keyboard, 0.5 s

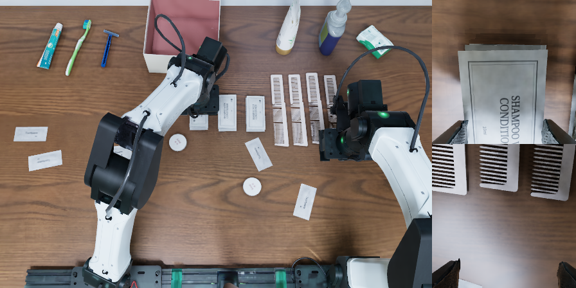R 285 806 263, -1 99 16, 100 0 2, 61. L -37 851 389, -2 99 16, 100 2 2, 46. Camera 891, 1 95 32, 100 -1 0

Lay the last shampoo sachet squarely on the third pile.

L> d3 r46 w6 i5 l2 z18
